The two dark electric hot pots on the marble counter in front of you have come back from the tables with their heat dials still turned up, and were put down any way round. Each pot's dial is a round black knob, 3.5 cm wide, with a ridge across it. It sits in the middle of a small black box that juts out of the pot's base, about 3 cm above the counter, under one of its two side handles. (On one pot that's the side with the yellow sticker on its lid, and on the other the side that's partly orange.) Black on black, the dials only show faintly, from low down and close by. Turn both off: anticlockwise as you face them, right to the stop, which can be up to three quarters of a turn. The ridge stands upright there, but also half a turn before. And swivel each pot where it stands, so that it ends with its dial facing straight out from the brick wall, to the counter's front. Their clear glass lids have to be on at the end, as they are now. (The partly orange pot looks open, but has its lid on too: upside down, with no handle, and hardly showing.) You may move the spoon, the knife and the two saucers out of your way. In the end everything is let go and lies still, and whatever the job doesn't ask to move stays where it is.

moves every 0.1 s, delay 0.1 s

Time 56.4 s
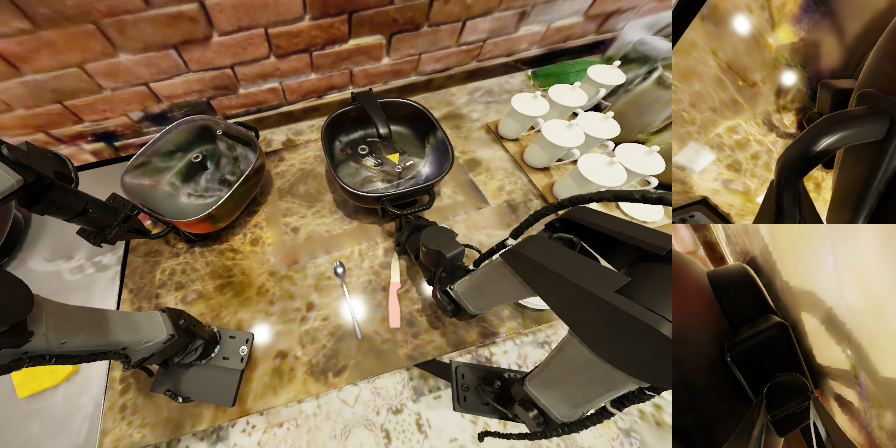C564 R538636320479536591474588460034 L385619301504600508547491588013

L500500500499500500487
L500500500500500500487
R499500499503495488500 L504499497500496500490
R499500499506491477500 L509498494499492500490
R500500499508487467500 L515497491499488500490
R500500500509485462500 L520497488499483500490
R500500500510484459500 L523497488500481500490
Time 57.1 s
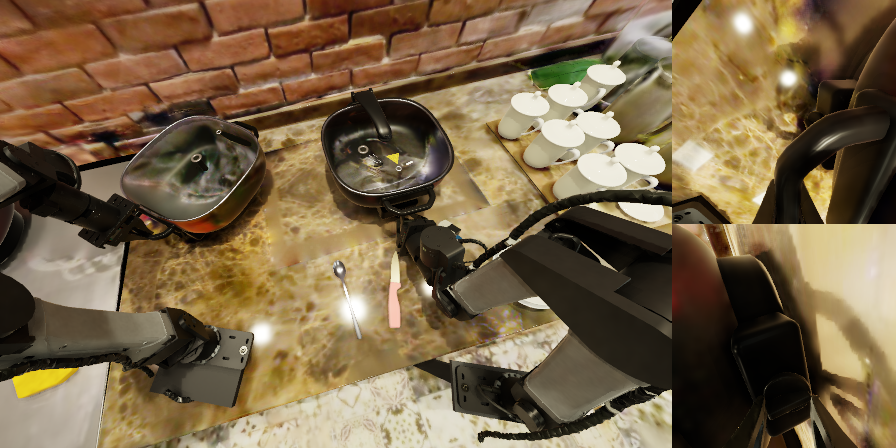C564 R538636320479536591493592462034 L387619300503600508543491590013

R499500499511483456507 L524497488500479500490
R499500499508487466500 L526497489500478500490
R499499499506491477500 L526497490500478499490
R500499500504494487514 L527497492501477499490
R500499500502496492511 L527497493501476499490
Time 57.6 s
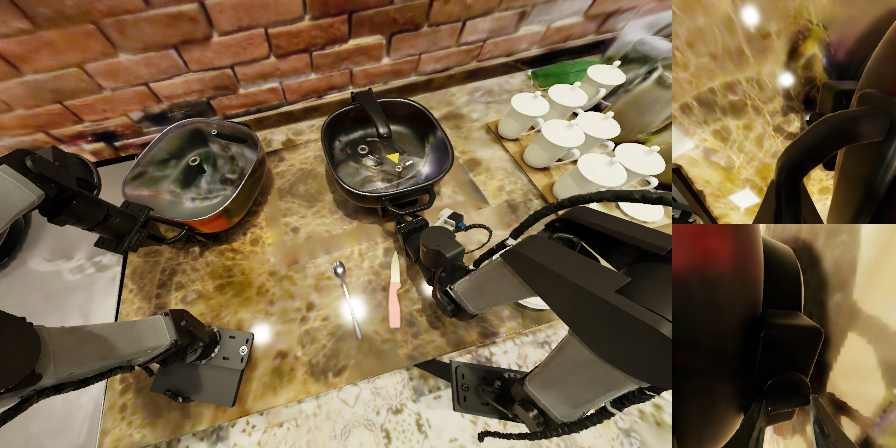C564 R538636320479536591531591471036 L396619296501600507526493596013

R499499500502497495506 L528497494501476499490
R498499499501498498500 L528497495501476499490
L528498497502475499490
L527498497502475499490
R500500500500500500500 L500500500500500500490
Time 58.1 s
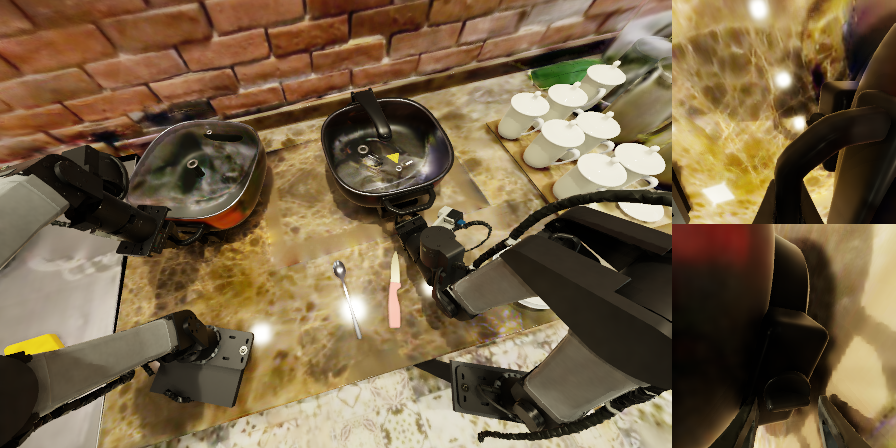C564 R538636320479536591538589473045 L406619294499600506509494599013

L500500500
L493500502500505500490
L497500502
L498500502
L498500502
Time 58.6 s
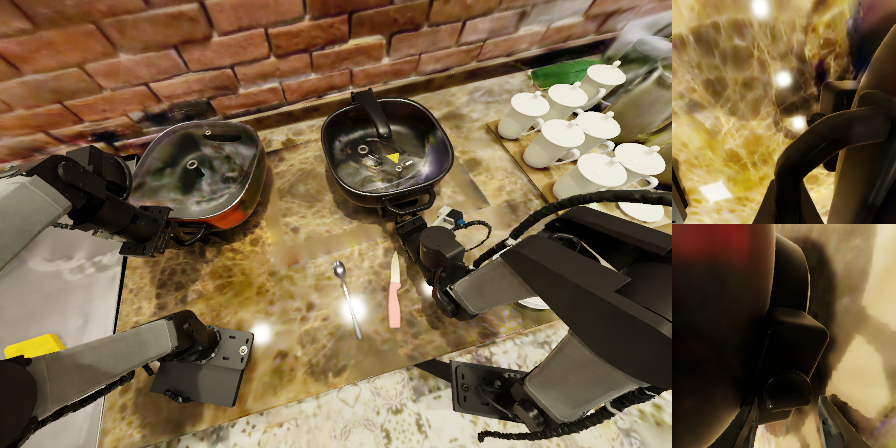C564 R538636320479536591538589473045 L407619294499600506507494600013

R502498495 L502497502502498500490
R503497489500499500500 L506495502504494499490
R506494480 L509495501504491499490
R506491475500498500500 L510495501503488499490
R504488474 L512495501503486500490
R502488475501497501500 L511495502503485500490
R501493483 L508496501503486500490
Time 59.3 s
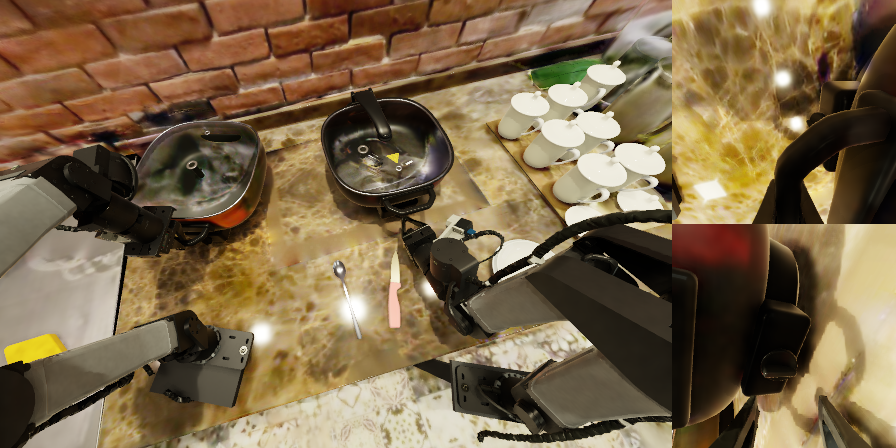C564 R540634311477538590539588473045 L410619293499600506503494600013

R502493488 L509495502503485500490
R501492490501499501500 L511495502504483500490
R501492490 L513496502504482500490
R501496491501499501500 L511496503504482500490
R500499493 L509496503504483500490
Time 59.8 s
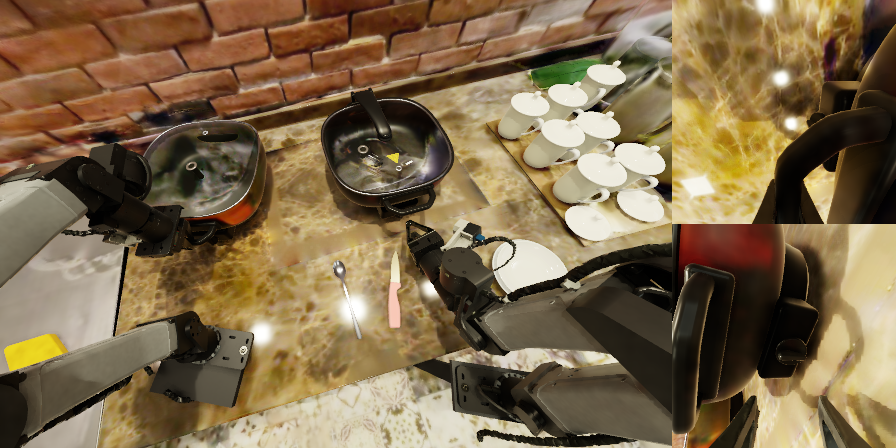C564 R541629307475534591538589476045 L414619294499600506494494600013

R499501495 L508497504504484500490
R498500497 L507497504503484500490
R499499498 L507498504503484500490
R499499498 L506498504503485500490
R499499498 L504498503503486500490
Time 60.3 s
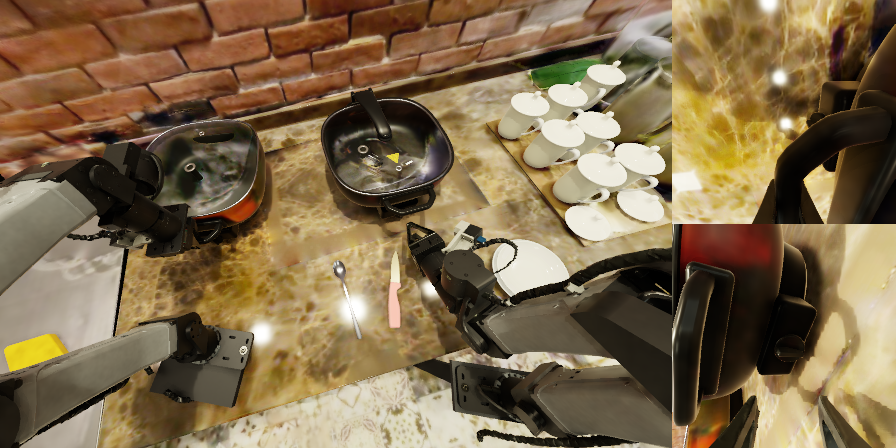C564 R541630306475535590538589476045 L418619294498600506486494599013

L501498503503488500490
L500498503503489500490
L500498503503490500490
L499498503503491500490
L499498503503491500490
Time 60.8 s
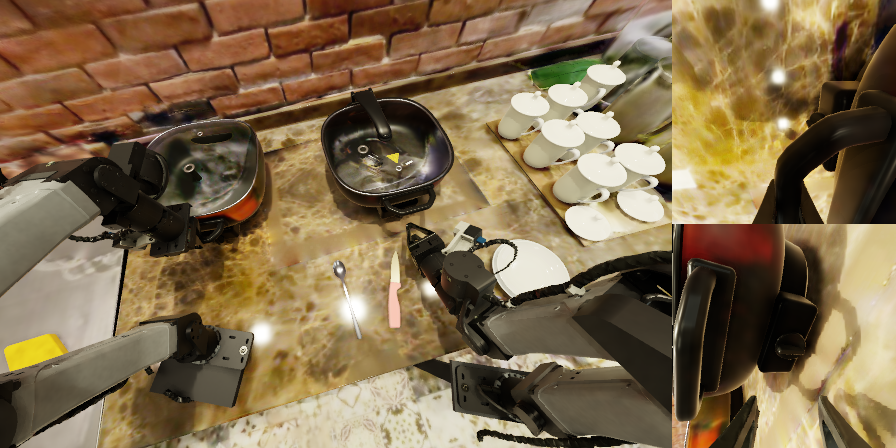C564 R541629306474535590538589476045 L419619294498600506484494598013

L499498503503491500490
L499498502503491500490
L498498502502492500490
L497498501502493501490
L497498501501495501490
